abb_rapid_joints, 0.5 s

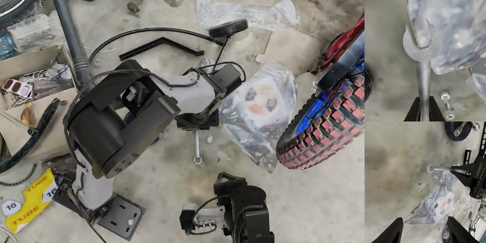R joints 36 41 14 -27 -2 -93, 161 -56 142, 45 38 -81, 62 52 59, 61. L joints -22 114 59 -36 1 -51, 291 75 52, -2 0 -100, 48 -88 -1, 12. Camera 90 17 851, 23 11 -97, 45 -89 0
T_ROB_R: MoveAbsJ [36.3,40.8,14.2,-26.7,-1.7,-92.9], vmax, fine, tool0;
T_ROB_R: g_MoveTo 60.6;
T_ROB_L: MoveAbsJ [-22.0,113.9,59.1,-35.5,1.3,-50.8], vmax, fine, tool0;
T_ROB_L: g_MoveTo 12.0;

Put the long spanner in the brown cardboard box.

T_ROB_R: g_MoveTo 59.7;
T_ROB_L: MoveAbsJ [-7.5,101.6,63.1,-50.2,1.0,-23.1], vmax, fine, tool0;
T_ROB_L: g_MoveTo 0.0;
